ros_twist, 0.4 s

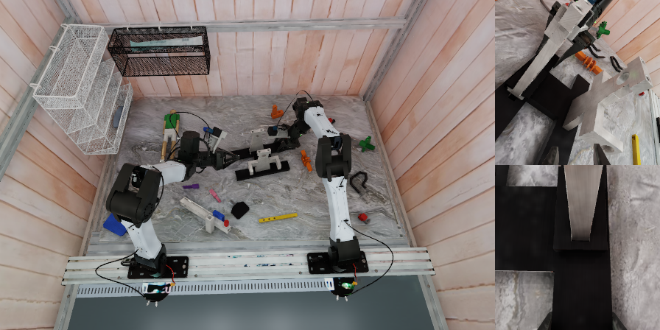R 473 -138 14, -13 60 -79, 98 20 0, 40. L 369 39 110, 23 -92 -32, -68 -39 62, 26. Camera -148 -5 966, 49 0 -87, -2 -100 -1

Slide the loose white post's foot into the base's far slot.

right_twist: {linear: {x: 0.002, y: 0.031, z: 0.000}, angular: {x: -0.01, y: 0.01, z: 0.06}}
right_gripper: {position: 0.000}
left_twist: {linear: {x: -0.054, y: 0.042, z: -0.027}, angular: {x: 0.38, y: 0.85, z: 0.37}}
left_gripper: {position: 0.028}
